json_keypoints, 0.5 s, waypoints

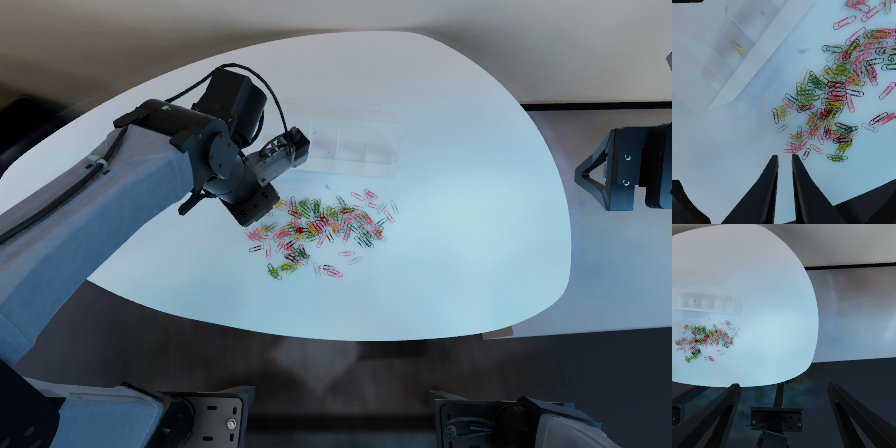R 275 -286 292, 44 3 -90, 2 -100 -3, 92. L 330 140 86, 18 -8 -98, -75 -66 -9, 17. Camera 94 3 612, 35 2 -94, 3 -100 -1
{"right": {"points": [222.5, -289.6, 399.6, 274.1, -229.6, 293.4, 276.1, -341.6, 290.3]}, "left": {"points": [307.9, 149.5, 203.8, 316.2, 127.8, 84.6, 343.7, 151.9, 87.8]}}

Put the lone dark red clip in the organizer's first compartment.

{"right": {"points": [222.5, -289.5, 399.7, 274.0, -229.5, 293.5, 276.1, -341.5, 290.3]}, "left": {"points": [276.6, 160.3, 161.4, 269.1, 150.4, 40.6, 304.4, 163.5, 43.2]}}
